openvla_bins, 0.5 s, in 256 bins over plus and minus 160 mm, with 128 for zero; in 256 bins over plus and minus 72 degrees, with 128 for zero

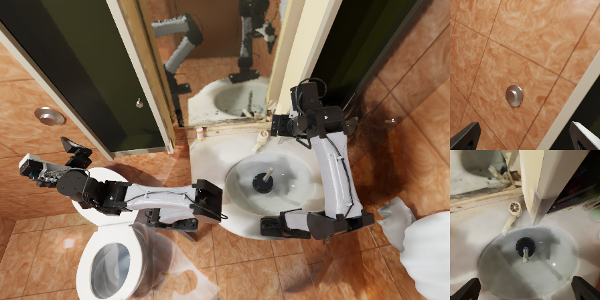R 216 -72 729, 1 -2 100, 100 10 -1, 92. L -480 6 599, -71 -67 22, 68 -73 -3, 89. Camera 931, 2 -46 -89

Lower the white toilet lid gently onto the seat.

128 128 128 128 128 128 255 79 187 228 109 165 91 255
